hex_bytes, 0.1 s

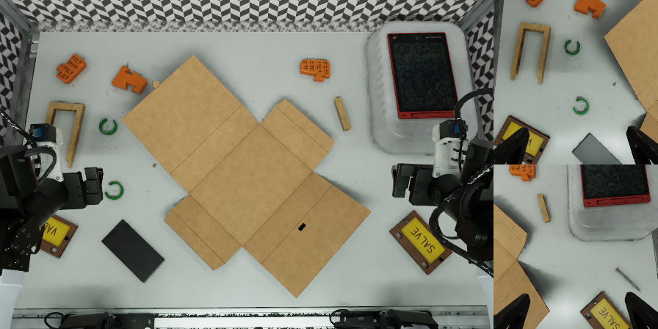R 336 662 156, 2 84 54, 100 0 -4, 92. L -322 664 149, -3 84 54, 100 0 5, 92. Camera 851, 1 97 25, 100 -1 0

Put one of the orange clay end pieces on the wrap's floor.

89D7C78678108137EE0008048007F480180E7FF000
